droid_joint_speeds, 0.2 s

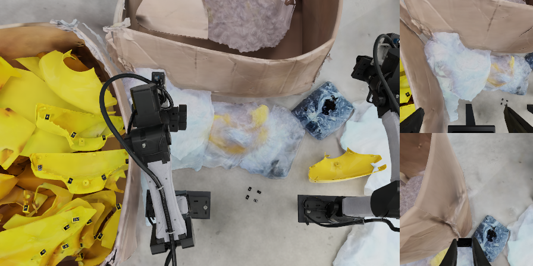R joints -4 94 81 -29 -1 12, 469 -287 526, 74 -2 -68, -18 -97 -17, 16. L joints 13 76 98 -85 7 11, 268 305 617, 48 -1 -88, 0 -100 1, 92. Camera 58 195 1504, 17 1 -99, 3 -100 0

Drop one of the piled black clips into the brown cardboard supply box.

[0.19, 0.22, 0.47, -0.04, -0.08, -0.30, 0.87, 0.00, 0.00, 0.00, 0.00, 0.00, 0.00, 0.00]
